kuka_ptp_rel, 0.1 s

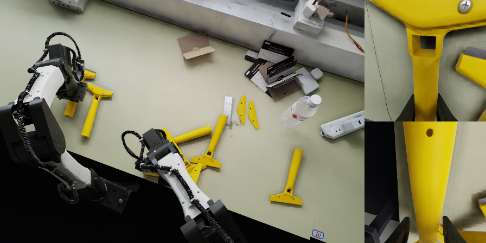R joints 57 108 69 -61 -3 -48, 146 12 24, -15 -13 -98, 95 24 -18, 42. L joints 35 109 70 -48 -12 24, 262 458 19, -9 19 -98, 19 -96 -21, 26. Camera 138 -24 932, 21 9 -97, 39 -92 0

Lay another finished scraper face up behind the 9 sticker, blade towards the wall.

R: PTP_REL {A1 -0.05, A2 -0.34, A3 0.73, A4 -1.20, A5 -0.05, A6 0.00}
R: GRIP(0.0)
L: PTP_REL {A1 0.04, A2 -0.10, A3 -0.17, A4 0.11, A5 -0.13, A6 0.03}
L: GRIP(49.6)
